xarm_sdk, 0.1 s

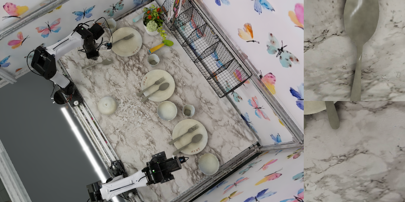R 236 -361 190, 24 -5 -97, -23 -97 0, 89. L 238 374 109, -2 -2 -100, -30 -95 3, 31. Camera 197 -303 1445, 13 20 -97, 84 -54 0
right.set_servo_cartesian([235.8, -360.7, 190.2, -179.8, -14.5, -13.1])
right.set_gripper_position(814)
left.set_servo_cartesian([238.2, 374.2, 108.9, 178.4, 0.7, -17.4])
left.set_gripper_position(283)

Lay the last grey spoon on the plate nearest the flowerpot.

right.set_servo_cartesian([235.8, -360.7, 190.3, -179.7, -14.5, -13.1])
right.set_gripper_position(820)
left.set_servo_cartesian([228.1, 369.2, 117.0, 179.6, 0.9, -19.4])
left.set_gripper_position(290)
